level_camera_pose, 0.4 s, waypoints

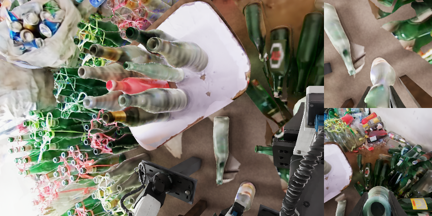R 18 435 -19, 2 65 76, 100 0 -3, 30. L -177 779 -361, 14 91 40, 92 3 -40, 26. Camera 694, -50 86 -4, 86 50 0
R504609245502565576600500497030 L456695160514591540592503460026

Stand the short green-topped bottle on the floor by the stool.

R504609245502565576600500497025 L457695159517591538591499460054
